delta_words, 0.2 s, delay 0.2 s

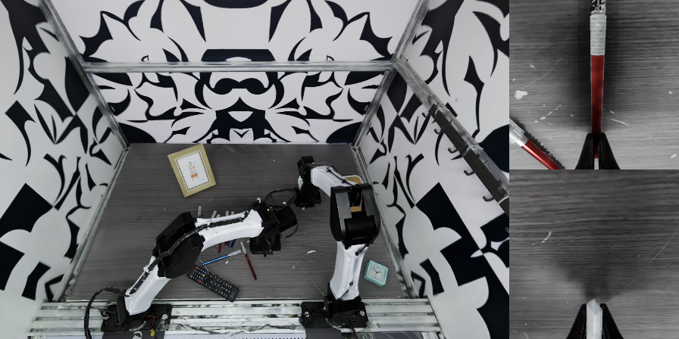R 204 862 503, -2 100 5, 100 2 1, 11. L 46 864 320, 4 100 0, 100 -4 1, 7. Camera 885, 1 78 63, 100 -1 0

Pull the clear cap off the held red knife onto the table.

R right 7 down 7 near 15 tipnear 3 tipright 1 close 10 L left 8 down 7 near 2 ccw 1 tipleft 3 close 7
